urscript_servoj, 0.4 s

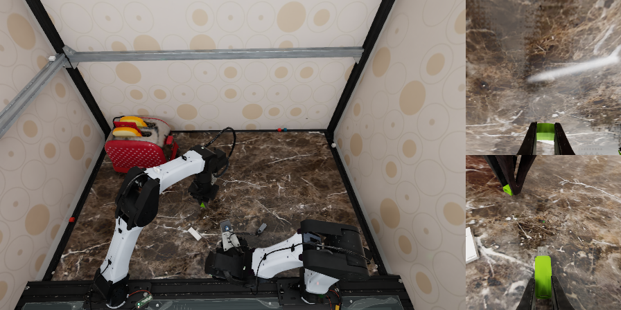R joints 82 89 29 -1 50 49, 167 -46 43, 80 20 -56, 29 -96 7, 17. L joints -39 130 108 -78 2 -20, 304 48 48, -15 8 -98, -34 -94 -3, 17. Camera -147 -57 867, 65 -1 -76, -2 -100 0
servoj([1.4297, 1.5590, 0.5090, -0.0169, 0.8724, 0.8624]) # right
rq_move(209) # right
servoj([-0.6823, 2.2666, 1.8843, -1.3638, 0.0311, -0.3431]) # left
rq_move(209) # left

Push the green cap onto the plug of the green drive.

servoj([1.3484, 1.4895, 0.3560, 0.3294, 0.6877, 0.5579]) # right
rq_move(229) # right
servoj([-0.7343, 2.1579, 1.7784, -1.2910, 0.0886, -0.8009]) # left
rq_move(230) # left
